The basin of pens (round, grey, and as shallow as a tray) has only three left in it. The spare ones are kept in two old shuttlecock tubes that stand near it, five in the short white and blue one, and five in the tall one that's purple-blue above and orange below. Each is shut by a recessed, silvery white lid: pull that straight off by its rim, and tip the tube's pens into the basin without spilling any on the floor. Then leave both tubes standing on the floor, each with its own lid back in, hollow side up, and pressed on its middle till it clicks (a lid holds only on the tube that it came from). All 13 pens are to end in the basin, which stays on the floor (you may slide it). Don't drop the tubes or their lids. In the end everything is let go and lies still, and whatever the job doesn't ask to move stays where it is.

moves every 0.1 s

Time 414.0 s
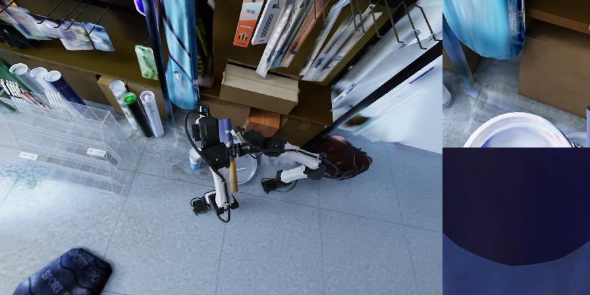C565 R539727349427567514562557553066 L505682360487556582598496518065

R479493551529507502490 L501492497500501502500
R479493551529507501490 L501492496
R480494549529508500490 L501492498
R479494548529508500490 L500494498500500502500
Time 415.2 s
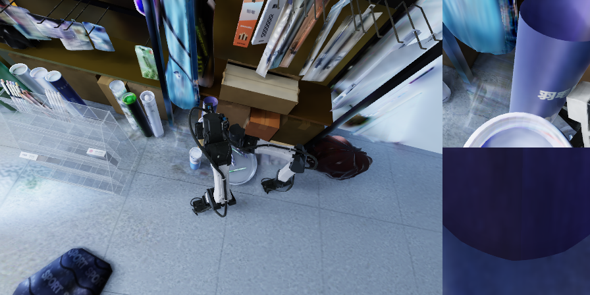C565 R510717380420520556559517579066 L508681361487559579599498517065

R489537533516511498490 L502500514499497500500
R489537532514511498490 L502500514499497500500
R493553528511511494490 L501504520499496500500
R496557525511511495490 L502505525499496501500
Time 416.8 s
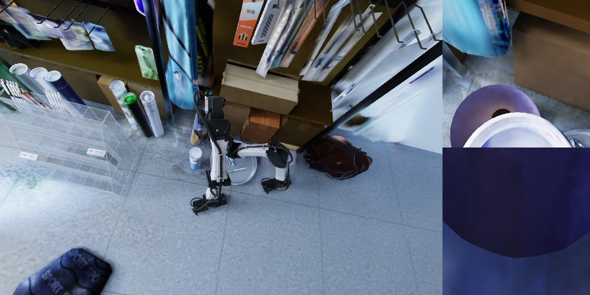C565 R501739388423501564564500577066 L510692380486570570598500520065

R511520511498507497490 L496504510
R509516510498506498490 L496503508
R506509507499504499490 L496505508
R503503503 L496506508
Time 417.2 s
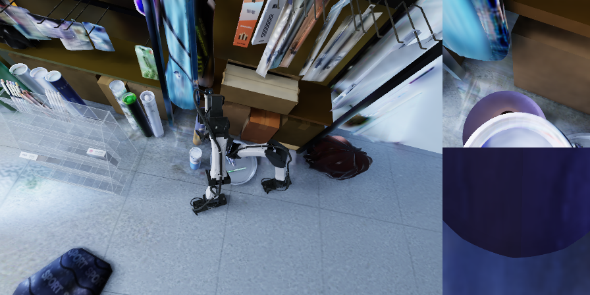C565 R503743391426503568568499574066 L509694383486571569598500520065

R501503501 L496505507
R501502500 L496502504
R500502500 L497499501
R500502500 L497497499
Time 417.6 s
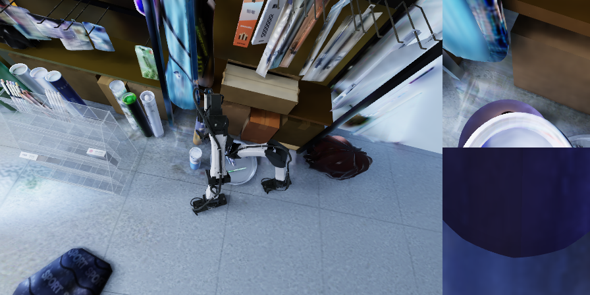C565 R504743391427503568568499573066 L509696386486572568598500520065

R500502500 L497495498
R500502499 L498494497
R500502499 L498494497
R500502500 L498494497
R500502500 L498495498
R500502499 L498497498
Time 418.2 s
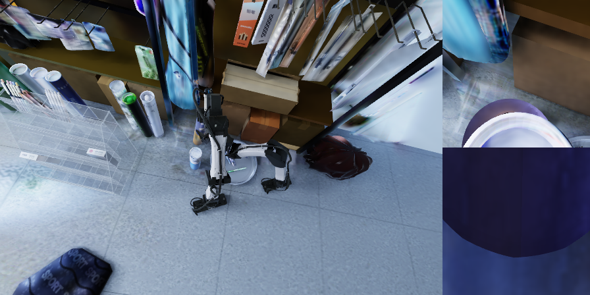C565 R504743391427503568568499573066 L509695385486571569598500520065

R500502499 L499498499
R500502499
hold
R500502500
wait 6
L498506501
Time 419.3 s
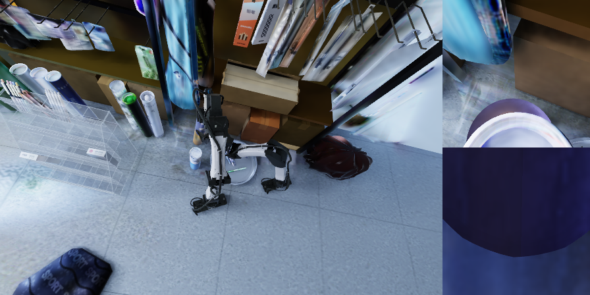C565 R504743391427503568568499573066 L508695385485570570598500521065

L496511501
L496513502
L498511503
L499509505
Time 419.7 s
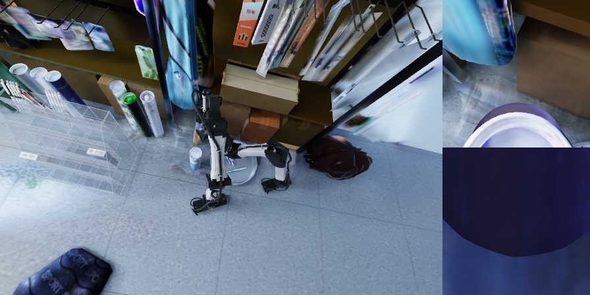C565 R504743391427503568568500573066 L507698386484569570598500522065

L499511507
L499510505
L499510505
L499511507499501499500
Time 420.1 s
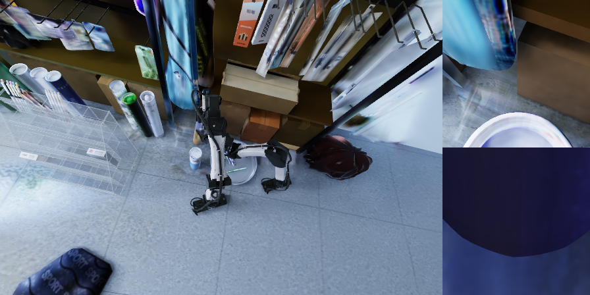C565 R504743391427503568568500573066 L506698388484568571598500522065

L500510506505501501500
L500510502511501502500
R499501498 L499509497514500504500
R499501497 L499509496513500504500
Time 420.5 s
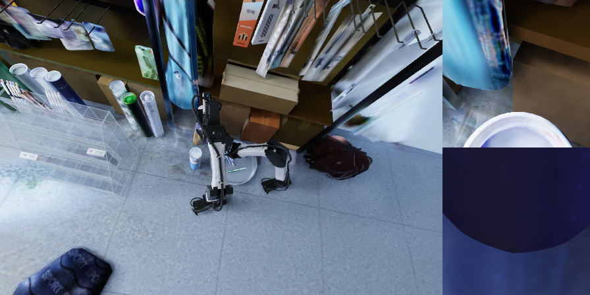C565 R504743391427503568568500573066 L507699389484555582598498520065

R499501497 L499509495510500504500
R499501497 L499508495508500504500
R499501498 L499508496504500503500
R499501498 L500508497
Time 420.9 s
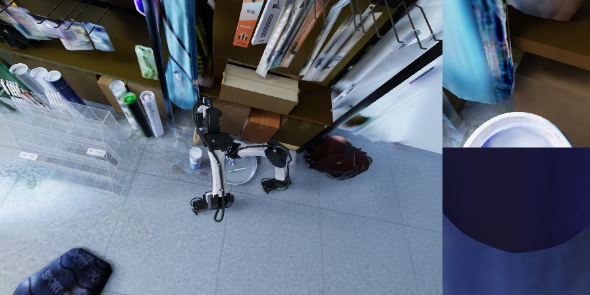C565 R504743391426503568568500574066 L507699388482544588598498521065

L500507498
L501506499
L501506499
L501506499
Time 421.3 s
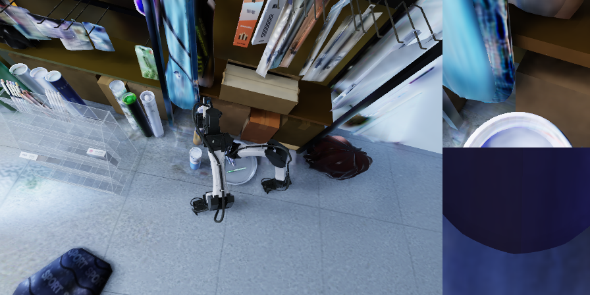C565 R504743391426503568568499574066 L506699388482544588598499521065

L501505500
L501504500
L501504500
L501503500
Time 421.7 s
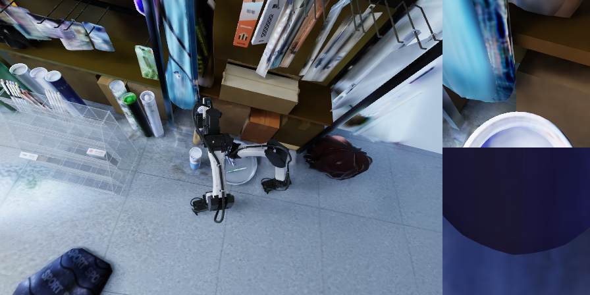C565 R504743391426503568568499574066 L506700388482544588598500521065

L501503501
L501503501
L501503501
L501503501
L500503501
L500503500
L500503501
L500503501
L500502500
L500502501
L501502501
L500502501
L500502501
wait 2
L500502500499500500527
L500502500499500500527
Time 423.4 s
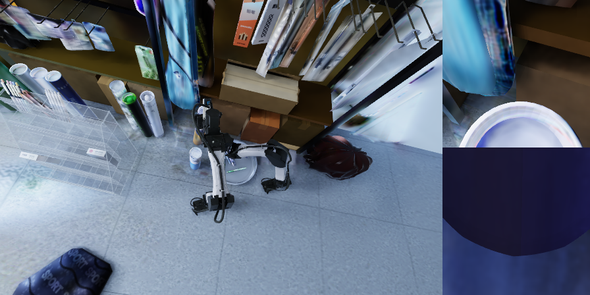C565 R504743391427503568568500573066 L507701387482547587598500520077

L500496502502500500514
L500490501504500500500
R498500498 L500490500504500501500
R498500498 L500491500503500501500
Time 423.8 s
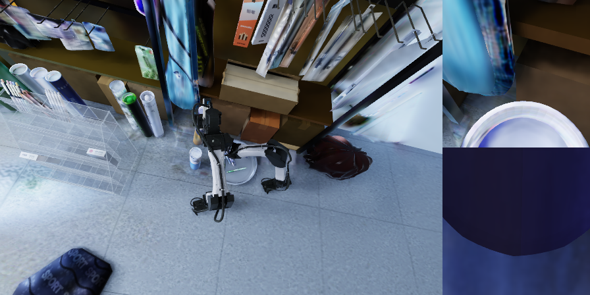C565 R504743391428503569569500572066 L506702388482547586598500520091

R498500498 L500492499
R498500498 L500493499
R498500498 L500490498500500500500
R498500499 L500487498498500499500
R498500498 L500481499495500499500
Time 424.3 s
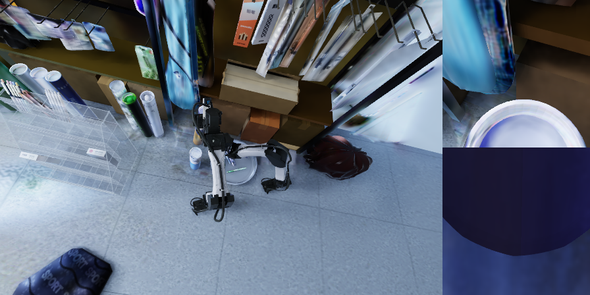C565 R504743391428503569569500572066 L507700387482549585598500520091

R498500498 L500481502493500498500
R498500498 L500482503491500498500
R498500498 L500482503490500498500
R498500498 L499484504491499498500
